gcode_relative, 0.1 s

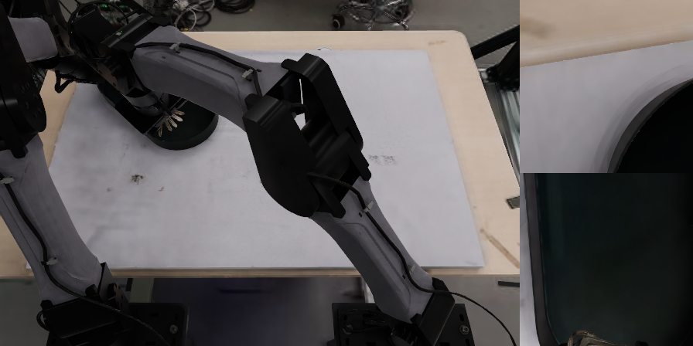R 364 184 92, 40 9 -91, 69 -68 24, 38. L 517 341 36, 56 -7 -82, -15 -99 -1, 7. Camera -54 2 633, 47 0 -88, 0 -100 0

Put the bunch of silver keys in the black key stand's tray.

T1 G91 G1 X3.5 Y1.5 Z-6.9 A0.0 B0.0 C0.0 S0.0
T2 G91 G1 X0.0 Y0.0 Z0.0 A0.0 B0.0 C0.0 S0.0
